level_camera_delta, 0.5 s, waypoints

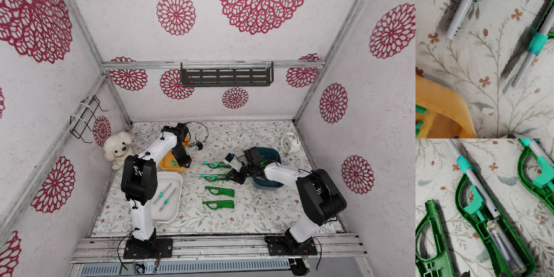R 108 818 428, -69 71 16, 46 25 85, 21. L -112 792 483, 17 98 0, 46 -9 -88, 33. Camera 880, 0 77 64, 100 0 0

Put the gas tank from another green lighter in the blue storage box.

R497516507515463498501 L558507481513536479501
